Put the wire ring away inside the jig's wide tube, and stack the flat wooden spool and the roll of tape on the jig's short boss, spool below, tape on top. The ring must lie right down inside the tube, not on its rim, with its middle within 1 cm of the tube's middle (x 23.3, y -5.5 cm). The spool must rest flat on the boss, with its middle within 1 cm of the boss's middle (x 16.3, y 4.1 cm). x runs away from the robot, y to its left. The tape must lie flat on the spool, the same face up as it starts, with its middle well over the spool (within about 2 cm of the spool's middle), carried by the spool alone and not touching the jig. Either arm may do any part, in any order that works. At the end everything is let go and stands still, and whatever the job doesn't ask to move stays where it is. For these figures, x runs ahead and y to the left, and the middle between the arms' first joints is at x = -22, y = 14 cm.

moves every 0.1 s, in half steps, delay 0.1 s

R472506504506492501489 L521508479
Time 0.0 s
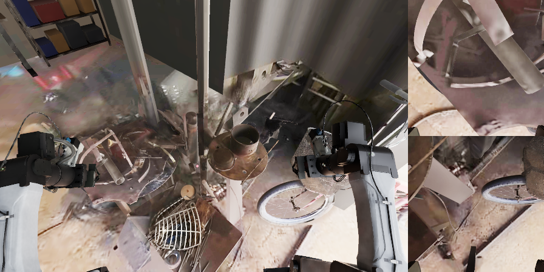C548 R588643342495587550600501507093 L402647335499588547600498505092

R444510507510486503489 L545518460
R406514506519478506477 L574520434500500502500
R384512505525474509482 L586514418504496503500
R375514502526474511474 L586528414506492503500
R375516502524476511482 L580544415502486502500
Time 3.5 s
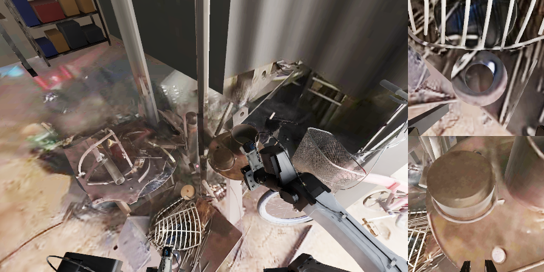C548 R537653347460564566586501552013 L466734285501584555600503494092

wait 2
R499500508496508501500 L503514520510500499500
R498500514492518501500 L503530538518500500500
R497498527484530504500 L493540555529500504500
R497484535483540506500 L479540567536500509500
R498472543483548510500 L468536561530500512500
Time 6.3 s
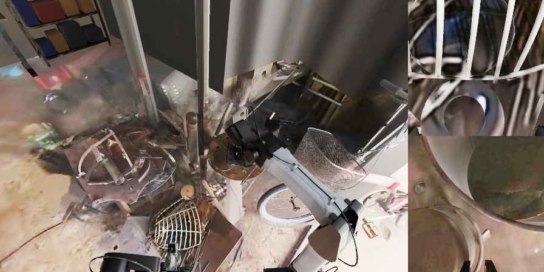C548 R532657363493584554599513493013 L470745294504576565600499494092

R500508516 L479494513506498503500
R498514516 L483494510506500503500
R496516515 L491492509506500503500
R497516510 L497492508
R499518508 L501494506
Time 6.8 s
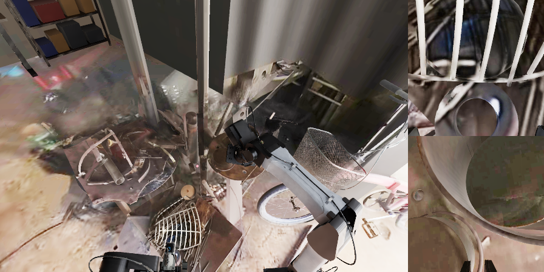C548 R532657364494583556599513491013 L467745295502576565600502495092

R499518506 L503496504
R499516506
R499516504
R499516504
R497516504
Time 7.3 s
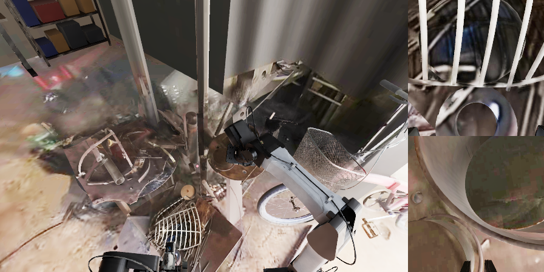C548 R532657365495582557599513490013 L467744296502574567600502495092

R498512502
R498506500
R498504498
R497502496
R498510498 L502506500
R498516498 L502510502
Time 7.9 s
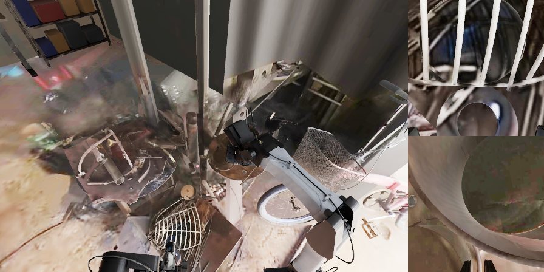C548 R532659366496583556599512489013 L467744296502574567600502495092

R498520498 L498516502
R496516497 L496520503
R495508495 L490524501
R493498495 L488526502
R496496497 L490520501
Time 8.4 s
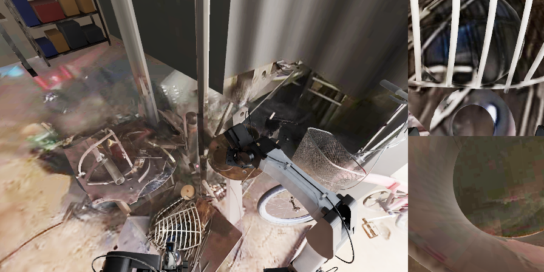C548 R533664366497584555599512488012 L468746296503574567600500495092

R496496497502496498500 L490518499
R495496495501496494494 L491516495497502504464
R494494497500496488494 L491516495497502504464
R496494497500498488493 L491516495497502504484
R498494498502498488495 L489516495495500505489
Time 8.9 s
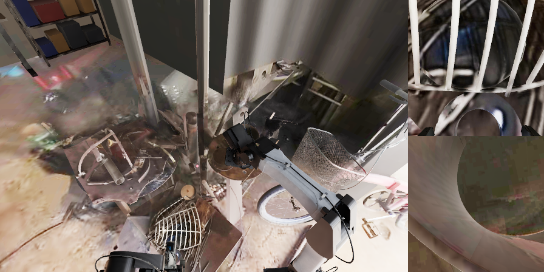C548 R532664366497584554599511489005 L468746297503573568600500495069

R500492500503498492500 L489516495495500505489
R500490500503498492500 L489514493494500503489
R500484500501498492500 L488510487494500503490
R500476500501498492497 L489504479494500503490
R500464500503498494497 L488488471494500503490
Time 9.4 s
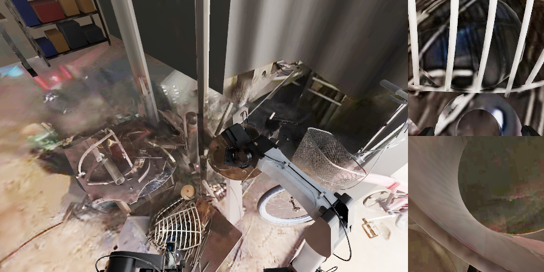C548 R532663366498584554599509489004 L468746297503573568600501495069

R500452500505498495497 L491472465
R500430502508498497497 L503452465493500495490
R499410506510500499497 L516436470494498487490
R501396508517488492497 L523420477494500485490
R501394506522478485497 L526408482492502485490
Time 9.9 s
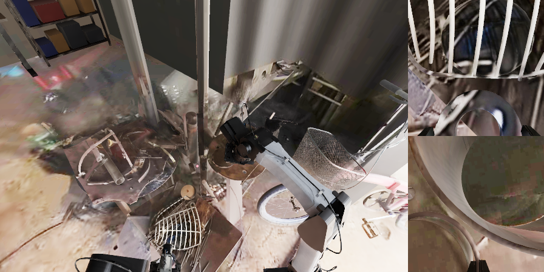C548 R531656365500586551599506489004 L463738293497574567599509494069

R506398501525468475497 L530402484492502485490
R510400503528464466497 L530402486492504485490
R513426504522472471497 L528430486492504487490
R515450504517484480497 L525456489494504489490
R515468504512492484497 L519474489495504493490
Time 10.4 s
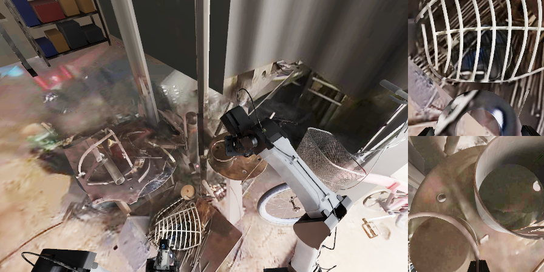C548 R530643365498581559600498507004 L465721292501576564600504494069

R514472502511496489497 L515476490495504495490
R512472502509498491497 L517472492495504493490
R512472502509498493497 L519476491497502492490
R510476503509500495497 L519482491497502492490
R508486501505500495497 L517488494497502492490
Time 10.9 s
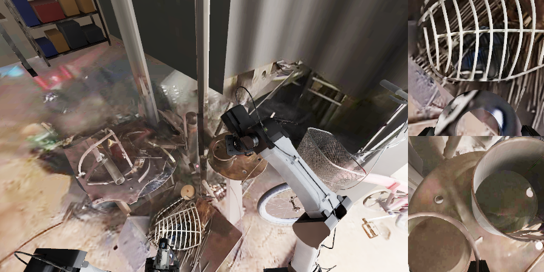C548 R531641365500580560599493509004 L465719291501577563600504493069

R506488499 L515488494497502494490
R504490497 L515488494497502494490
R502494498 L517488492497502492490
R499496496 L513490494499502494490
R500496498 L508494497
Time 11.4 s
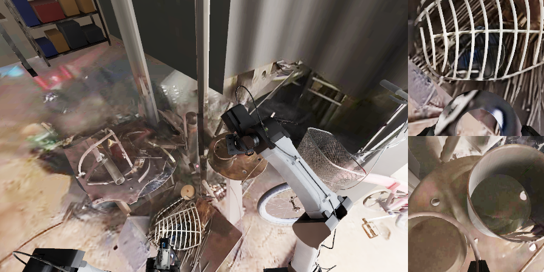C548 R532639365501579562599491509004 L466718291503578563600502493069

L504498497
hold
hold
hold
hold
